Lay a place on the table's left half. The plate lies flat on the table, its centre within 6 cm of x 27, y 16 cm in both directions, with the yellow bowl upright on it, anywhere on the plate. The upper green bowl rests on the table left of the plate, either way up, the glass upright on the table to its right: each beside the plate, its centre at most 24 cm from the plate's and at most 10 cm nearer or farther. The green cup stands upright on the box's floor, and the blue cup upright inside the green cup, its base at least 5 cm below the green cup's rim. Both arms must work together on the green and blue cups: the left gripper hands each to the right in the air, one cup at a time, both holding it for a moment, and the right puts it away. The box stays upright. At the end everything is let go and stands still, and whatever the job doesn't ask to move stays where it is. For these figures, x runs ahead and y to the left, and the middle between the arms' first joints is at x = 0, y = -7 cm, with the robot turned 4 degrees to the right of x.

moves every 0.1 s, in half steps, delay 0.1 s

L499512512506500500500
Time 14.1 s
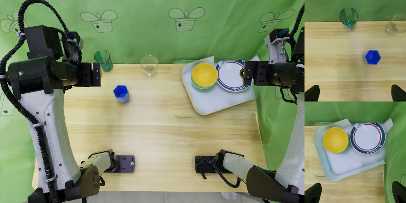C571 R586630318501587549600499499094 L448633321501589546600500497094

L497526524512500499500
L495546544526502498500
L494550562540504498500
L493546578554504497500
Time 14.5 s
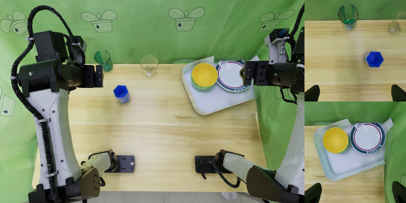C571 R586630318501587549600499499094 L448642324502589546600500497094

L490538596562506498500
L492532604566506498500
L491526608568508498500
L492516606568508498500
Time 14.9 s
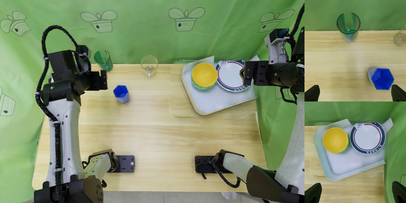C571 R586630318501587549600499499094 L447658332504580560600498496094

L492506604568508498500
L492502602568506498500
L492508600564506498500
L492512592558506496500
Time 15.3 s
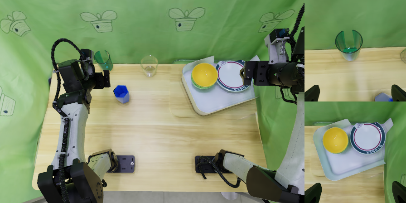C571 R586630318501587549600499499094 L446667342505566575600499494094

L491506588558506498500
L491496584560506498500
L491494580560506498500
L493490574556504497500
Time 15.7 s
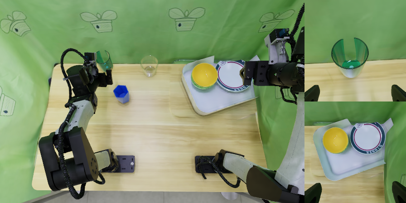C571 R586630318501587549600499499094 L444680354508550586600498492094

L494484568554504499500
L495472554550504499500
L497466542544506501500
L500460526534506500500
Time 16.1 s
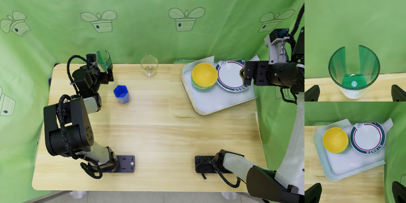C571 R586630318501587549600499499094 L443686362508536593600499491094

L501460514526504500500
L502466508518504499500
L502476504512502499500
L502486502508502496500
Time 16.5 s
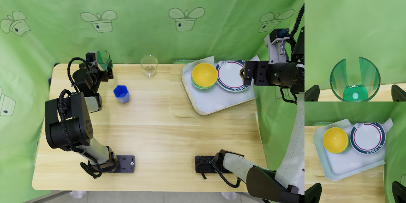C571 R586630318501587549600499499094 L443683365509527596600501490094

L502488500506502496500
L502492500506502498500
hold
hold
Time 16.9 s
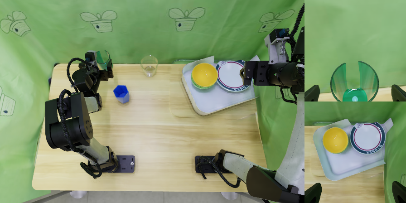C571 R586630318501587549600499499094 L443681365510524597599500490094

hold
hold
hold
L500522502494500500500
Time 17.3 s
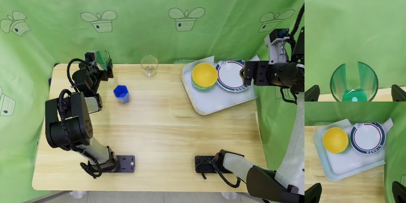C571 R586630318501587549600499499094 L443680365510523597599500489094

L500540506492500500500
L499562512488500501500
L501566518488500503500
L500554530492500506500
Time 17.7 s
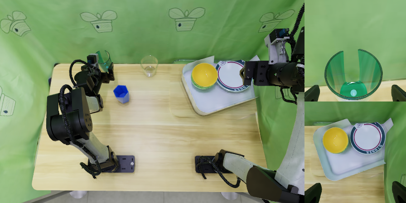C571 R586630318501587549600499499094 L444690364511530595599498490094

L499536542496500508500
L497518548500500508500
L499514546499500510500
L502506532499500510500
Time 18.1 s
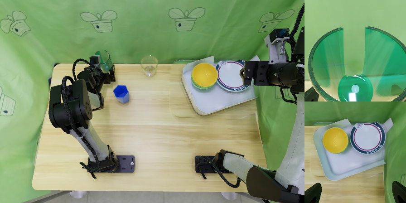C571 R586630318501587549600499499094 L443698368511535593599496490094

L505504522499500510500
L503500514500500508500
L503500512500500508500
L503498512500500508500
L503498512500500508500
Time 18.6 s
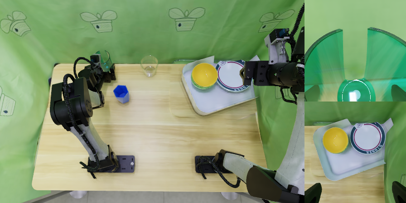C571 R586630318501587549600499499094 L443699370511535593599496490094

L503500512500500508500
L502504506
L498508500
L498508498
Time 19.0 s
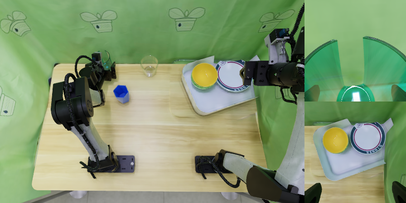C571 R586630318501587549600499499094 L443698372510534594599500489094

L498506498
hold
hold
hold
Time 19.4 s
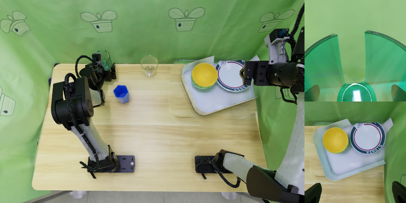C571 R586630318501587549600499499094 L443699371509535593599500490094

hold
L500498500500500498460
L500498500500500498460
L500498500500500498460
